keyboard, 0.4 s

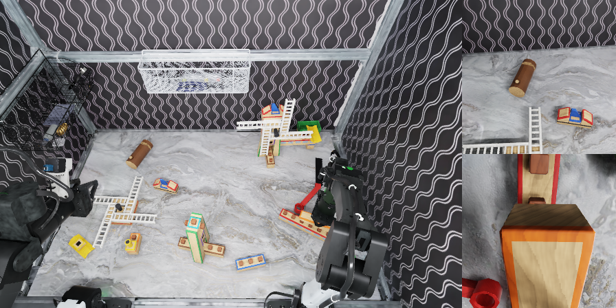R 281 807 356, -2 100 -4, -46 -4 -89, 31. L -385 576 355, 10 43 90, 99 -1 -10, 45. Camera 914, -1 79 62, 100 1 0

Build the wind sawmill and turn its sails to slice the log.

R> f12 w1 x31
